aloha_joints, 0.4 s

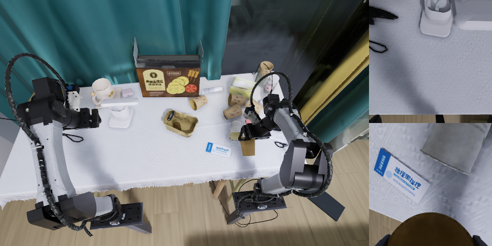R joints -11 83 59 -65 -21 -18, 247 -288 119, 9 34 -94, 14 -93 -33, 70. L joints 13 77 99 -84 7 11, 275 341 321, 47 -1 -88, 0 -100 1, 93. Camera -146 13 914, 53 -3 -84, -10 -100 -2
[0.224, 1.346, 1.721, -1.472, 0.116, 0.192, 1.00, -0.196, 1.444, 1.025, -1.132, -0.361, -0.320, 0.75]

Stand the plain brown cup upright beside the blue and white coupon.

[0.224, 1.346, 1.721, -1.472, 0.116, 0.192, 1.00, 0.103, 1.096, 0.750, -0.777, -0.218, 0.109, 0.72]
